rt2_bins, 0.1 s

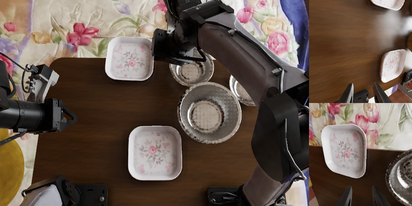R 368 -3 97, 14 37 -92, -3 -93 -38, 33. L 186 220 123, 14 -44 -89, 2 -89 45, 32. Camera 55 4 719, 28 1 -96, 2 -100 -1

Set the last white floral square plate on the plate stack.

0 129 129 124 127 128 129 159 129 130 129 128 128 128 164
